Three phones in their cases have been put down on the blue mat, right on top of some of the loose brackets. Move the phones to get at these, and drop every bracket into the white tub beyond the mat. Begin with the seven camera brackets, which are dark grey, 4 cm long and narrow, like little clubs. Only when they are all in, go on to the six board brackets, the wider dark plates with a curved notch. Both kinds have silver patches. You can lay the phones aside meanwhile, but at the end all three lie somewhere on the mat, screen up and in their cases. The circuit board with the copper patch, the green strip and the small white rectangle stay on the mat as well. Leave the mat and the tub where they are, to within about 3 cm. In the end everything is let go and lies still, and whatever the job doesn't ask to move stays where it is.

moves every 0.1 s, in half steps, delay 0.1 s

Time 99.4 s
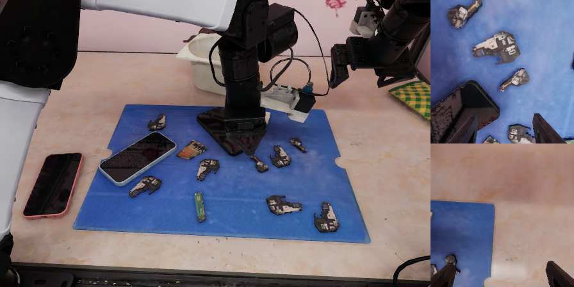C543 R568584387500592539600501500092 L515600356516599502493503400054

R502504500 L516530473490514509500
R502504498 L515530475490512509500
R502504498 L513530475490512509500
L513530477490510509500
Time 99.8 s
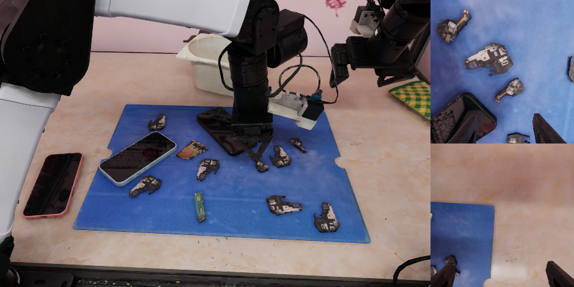C543 R568584387500592539600501499092 L518602355516599501488502401054

L511528477490510509500
L505526480490508509500
L501524482490506509500
L497524482490504509500
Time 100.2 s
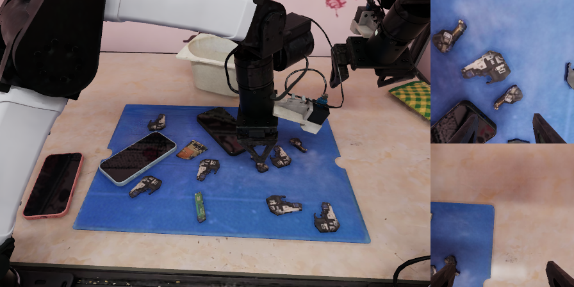C543 R568584387500592539600501499092 L520603354515599500485502401054

L497524484490504509500
L497524482490504509500
L497524482490504509500
L497520484490504507500
L497512488492502504500
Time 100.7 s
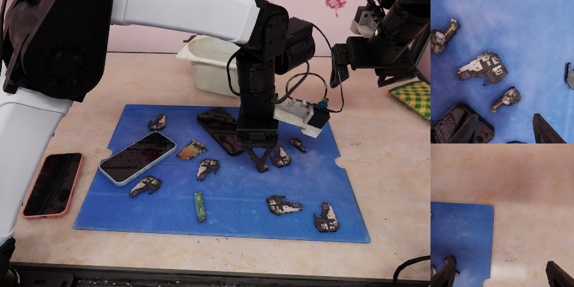C543 R568584387500592539600500499092 L520605353513599498484500401054

L500502494
hold
hold
hold
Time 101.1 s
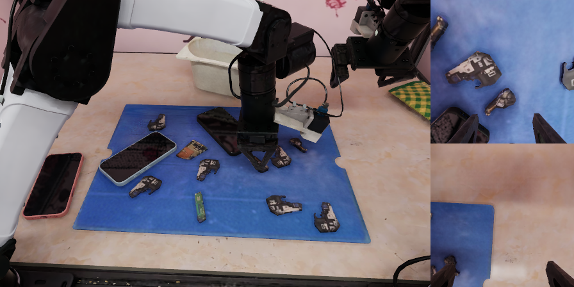C543 R568584387500592539600500499092 L519605352512599495484497401054

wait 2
L502516502
L504532504
L504546504
L502554500
L500548500
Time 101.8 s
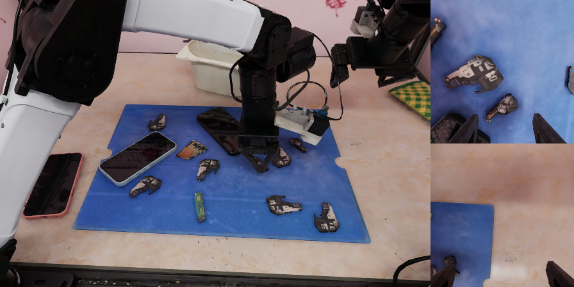C543 R568584387500592539600500499092 L520608352512599495484497401054

L500538500
L500530500
L498528498
L494530496
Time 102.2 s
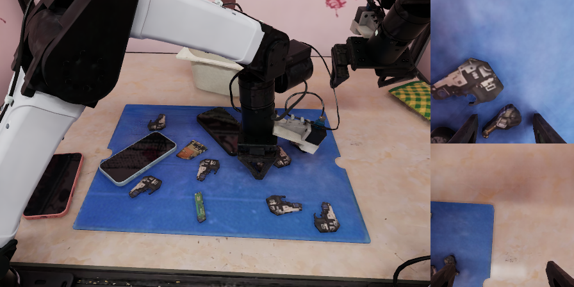C543 R568584387500592539600500499092 L520613352512599495484497401054

L490534495
L486540493500500500493
L483544491500500502493
L482544493498500504487
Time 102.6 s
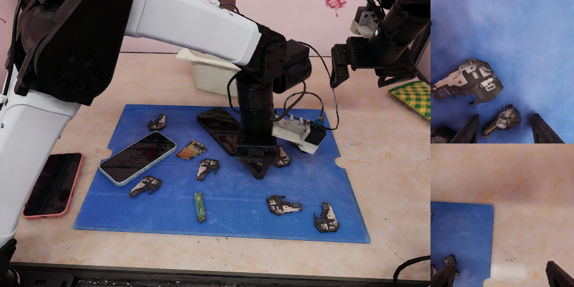C543 R568584387500592539600500499092 L520613352514599496483498401050

L482546495498500506491
L482546497498500508460
L480548497498500508460
L486518501499498510480
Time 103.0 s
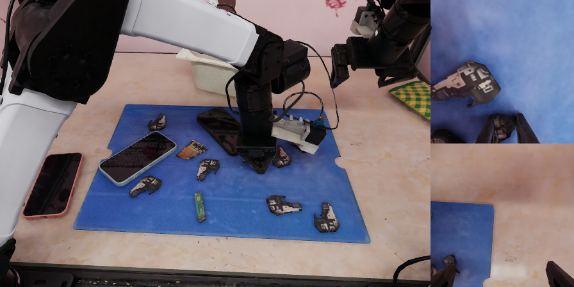C543 R568584387500592539600500499092 L521613351516599496483498401018

L496490504499498510484
L494462504499498510484
L492434502500498508484
L486438499500498506490
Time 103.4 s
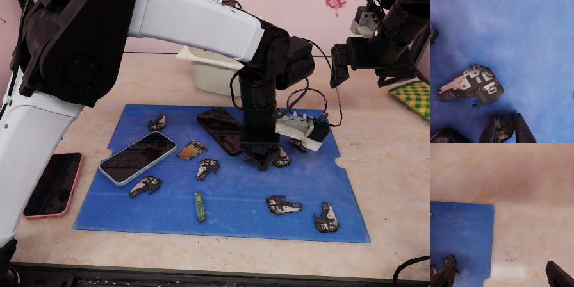C543 R568584387500592539600500499092 L522610352514599495483497401017

L484452497502498506490
L484470497502498506490
L488476501
L492476504
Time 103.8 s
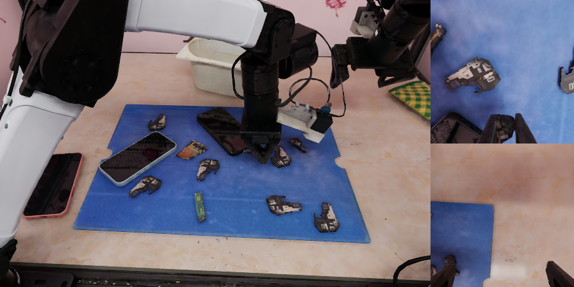C543 R568584387500592539600500499092 L521606351512599493483495402017

L494478506506500500490
L496478506506500500490
L498478506506500500490
L500478506
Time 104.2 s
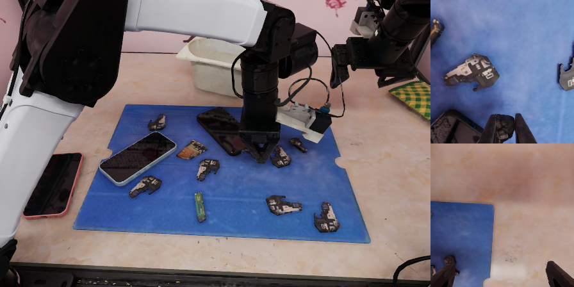C543 R568584387500592539600500499092 L520605351510599493483495402017

L500482504
L502486502
L502494500
hold
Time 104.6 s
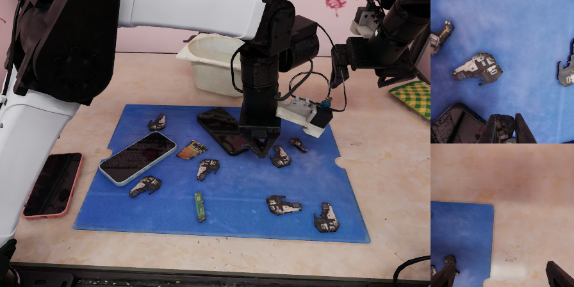C543 R568584387500592539600500499092 L520602352511599495483497401017

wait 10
L495482522502490496490
L490462543506480492490
L487444561507472488490
L482432577509464485490
